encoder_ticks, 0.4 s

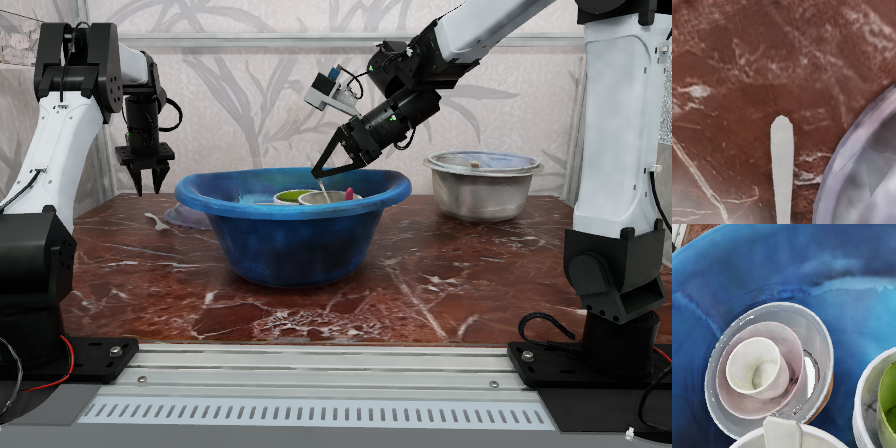R joints 33 96 68 -28 -47 -35, 265 13 160, -8 82 -57, 98 -3 -18, 11. L joints 7 142 134 -67 -6 -27, 532 392 64, 22 14 -97, 58 -82 2, 30. Camera -438 -30 303, 95 3 -31, 3 -100 0
2423,3141,2818,1729,1517,1653,11,2132,3666,3568,1281,1975,1736,30

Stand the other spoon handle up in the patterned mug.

2413,3162,2787,1782,1508,1634,0,2137,3675,3575,1293,1961,1746,31
